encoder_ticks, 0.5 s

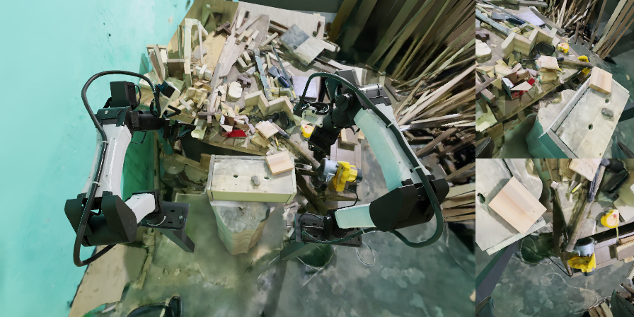R joints 17 79 80 -78 -4 -50, 252 -210 345, 21 15 -97, 91 -39 13, 92. L joints 11 59 54 -52 54 35, 252 210 372, 47 -73 -49, -74 -63 24, 92. Camera -199 13 1020, 45 3 -89, 9 -100 2
2242,2947,2959,1163,2002,1484,92,2171,2722,2659,1461,2664,2450,92

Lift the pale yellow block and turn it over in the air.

2353,3023,2949,1180,2035,1304,92,2100,2784,2551,1639,2881,2546,92
